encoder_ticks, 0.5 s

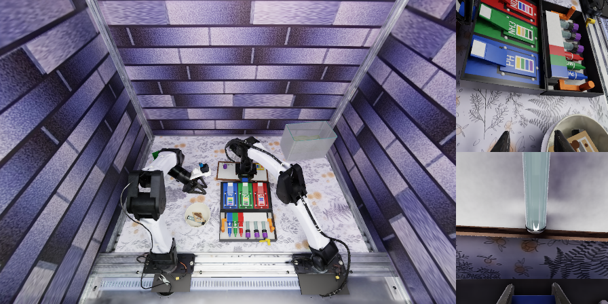R joints 36 144 136 -87 -4 36, 368 -22 59, -11 0 -99, 0 -100 0, 32. L joints -1 106 75 -78 49 92, 275 176 125, -21 -74 -64, -96 2 29, 39. Camera -143 68 886, 65 0 -76, 0 -100 0
2461,3690,3600,1056,2004,2461,32,2041,3253,2906,1159,2609,3089,39

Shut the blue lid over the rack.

2519,3503,3508,1024,2052,2528,27,2041,3253,2906,1159,2609,3089,40
